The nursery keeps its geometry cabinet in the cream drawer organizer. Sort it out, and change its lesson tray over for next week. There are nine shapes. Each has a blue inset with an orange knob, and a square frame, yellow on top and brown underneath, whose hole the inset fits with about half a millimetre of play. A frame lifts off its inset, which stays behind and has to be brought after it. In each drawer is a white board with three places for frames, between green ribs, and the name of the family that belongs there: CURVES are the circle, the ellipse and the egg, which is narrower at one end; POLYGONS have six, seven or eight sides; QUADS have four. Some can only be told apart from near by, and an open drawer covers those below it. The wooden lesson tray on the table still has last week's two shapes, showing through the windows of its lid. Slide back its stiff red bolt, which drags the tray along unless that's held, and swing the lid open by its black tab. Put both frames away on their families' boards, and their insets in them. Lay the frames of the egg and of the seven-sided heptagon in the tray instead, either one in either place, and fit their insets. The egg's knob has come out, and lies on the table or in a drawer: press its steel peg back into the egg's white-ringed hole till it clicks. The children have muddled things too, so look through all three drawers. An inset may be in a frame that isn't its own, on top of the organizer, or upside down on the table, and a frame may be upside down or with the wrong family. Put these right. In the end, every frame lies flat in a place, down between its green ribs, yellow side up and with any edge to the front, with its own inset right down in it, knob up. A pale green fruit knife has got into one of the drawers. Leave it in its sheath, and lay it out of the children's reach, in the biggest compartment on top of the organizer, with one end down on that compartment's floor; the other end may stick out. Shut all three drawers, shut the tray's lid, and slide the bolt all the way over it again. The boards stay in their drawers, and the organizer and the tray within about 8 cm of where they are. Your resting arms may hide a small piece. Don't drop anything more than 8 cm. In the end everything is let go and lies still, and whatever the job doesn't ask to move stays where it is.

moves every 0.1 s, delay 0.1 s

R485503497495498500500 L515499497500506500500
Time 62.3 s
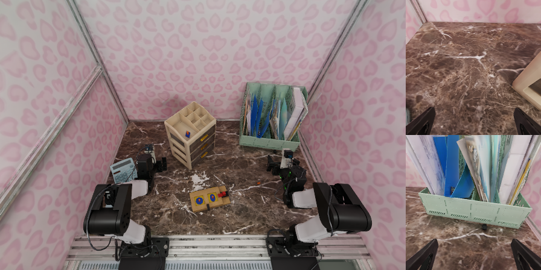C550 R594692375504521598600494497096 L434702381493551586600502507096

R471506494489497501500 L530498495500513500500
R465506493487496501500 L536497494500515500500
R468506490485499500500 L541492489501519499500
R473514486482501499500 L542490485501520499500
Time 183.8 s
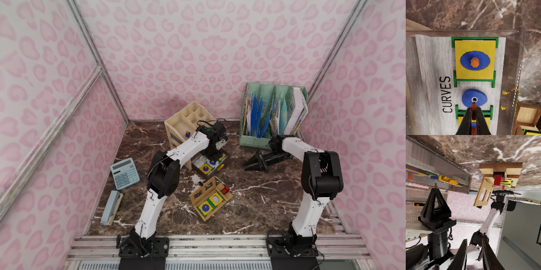C550 R546686355408536485522515404021 L511702377514598513573499431008

L503501499502501498493
L503499499502501498493
L504495500503501497493
L503495499503501497493
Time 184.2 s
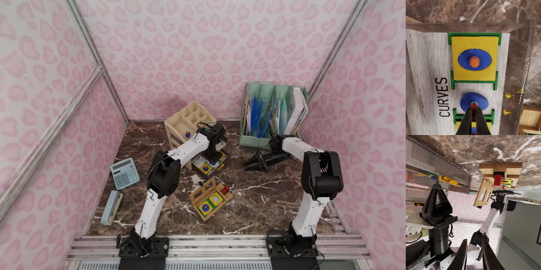C550 R546686355408536485522515404021 L511704377513598513573499431008

L503496499502501498493
L503494498502501498493
L503493498502501498493
L502495499502501498493
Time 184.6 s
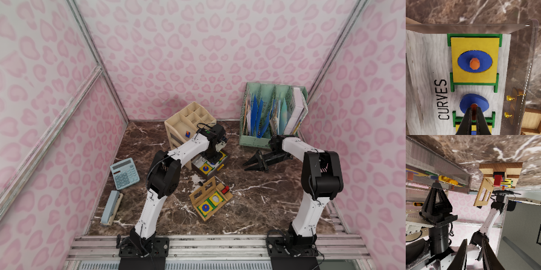C550 R546686355408536485522515404021 L511705377514598514573499431008

L502496499502501498493
L502496499
L502496499
L502496499
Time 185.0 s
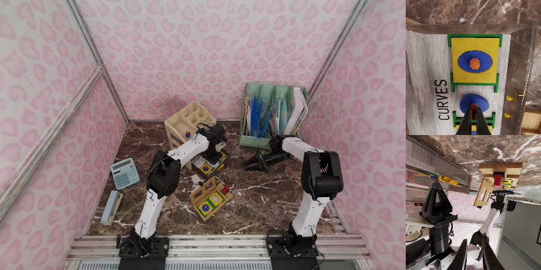C550 R546686355408536485522515404021 L511705377514598514573500431008

L502496498
L501496499
L501496499
L501496500
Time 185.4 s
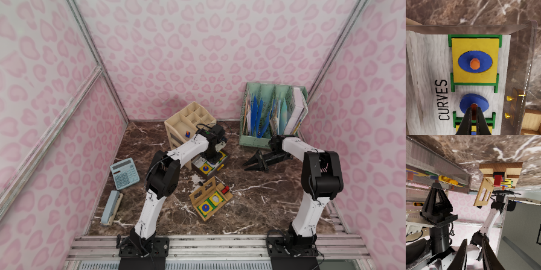C550 R546686355408536485522515404021 L511705377514598515573500431008

L500496500
L500496500
L500496500
L500497500
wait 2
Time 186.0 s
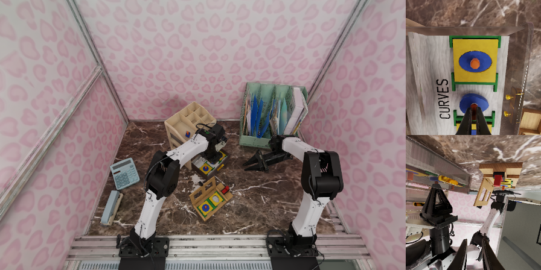C550 R546686355408536485522515404021 L511704377515598516573500431008

hold
L500502499
L500503499
L500504500
L500505500499500501493
L501505500
L501505500
L501505500
L501505500
L501505500
L501505500
L501505500
L501505500
L501505500
L501505500
L501504500
L501504500
L500504500
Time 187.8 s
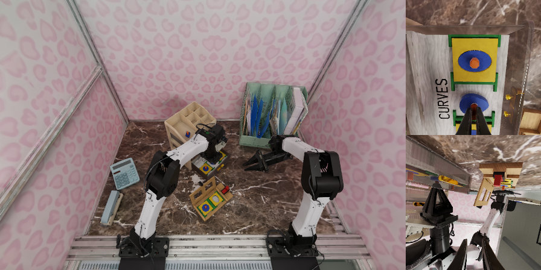C550 R546686355408536485522516404021 L511705377515598515573500431008

L500503500
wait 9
L499502500
L499503500
L499504500
L499504500
L499504500
L499505500
L500505500
L500505499
L500505499
L500505499
L499505499
L499505499
L499505499
L499505499
L499503499
L499501499498500500493
L499499499
L500496499
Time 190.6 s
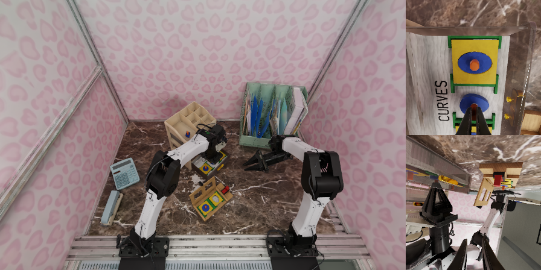C550 R546686355408536485522516404021 L512705377514598515573500431008

L500492498
L500489498
L499478498
L499468498
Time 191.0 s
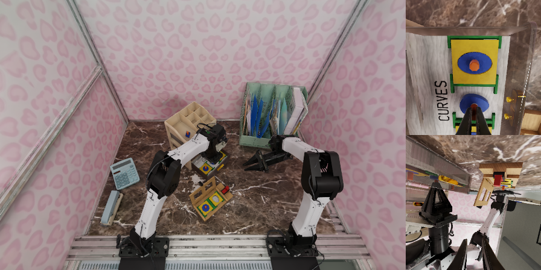C550 R546686355408536485522516404021 L512705377514598514573500431008

L500458499
L499455498
L498462494500500500493
L497472489
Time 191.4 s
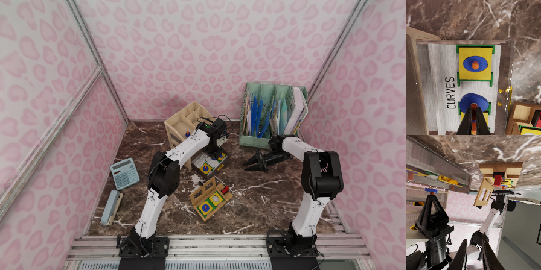C550 R546686355408536485522516404021 L513696379515598516573500431008

L498478486498500503493
L501477485
L506472478502501502493
L508470471503501502493
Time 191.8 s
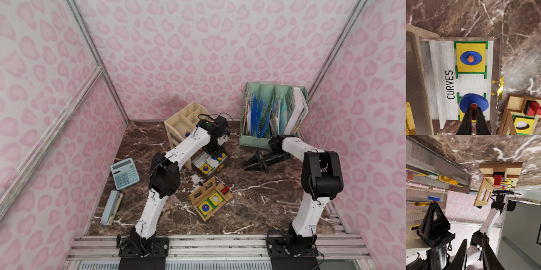C550 R546686355408536485522516404021 L513692376513598514572500430008

L508466464503502501493
L508459459504503499493
L505454461505503498493
L503455461505503496493
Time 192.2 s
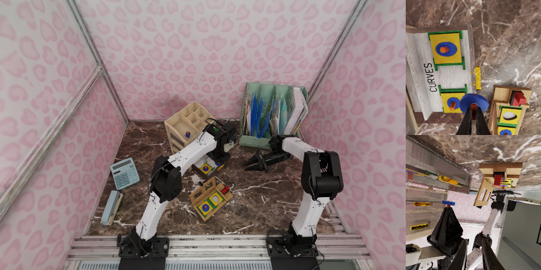C550 R546686355408536485522516404021 L518690365511599512568502426008

L502461460503503495493
L500468458501504494493
L502470458500505491493
L501476457500506489493
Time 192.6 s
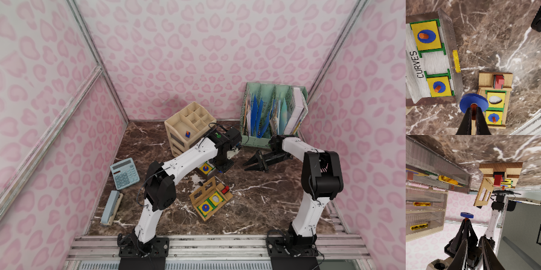C550 R546686355408536485522516404021 L520684352512599511563501422008

L501479455499507487493
L502481460499506487493
L501491468500504489493
L499502473502502490493
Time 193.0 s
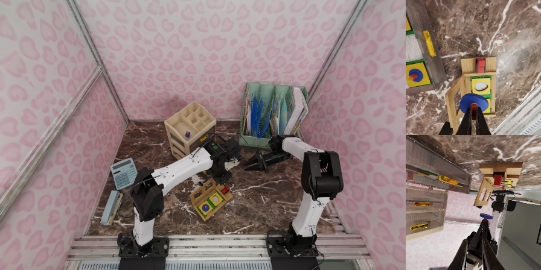C550 R546686355408536485522516404021 L518685339517598506557495418008

L495512473502501493493
L499501483503500492493
L502502493506498493493
L502506500509496494493
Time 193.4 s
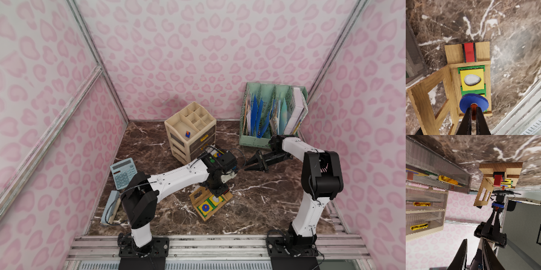C550 R546686355408536485522516404021 L514694330516599503555494417008

L498513499509496496493
L499506501508496497493
L503500506508496495493
L505497508508497494493
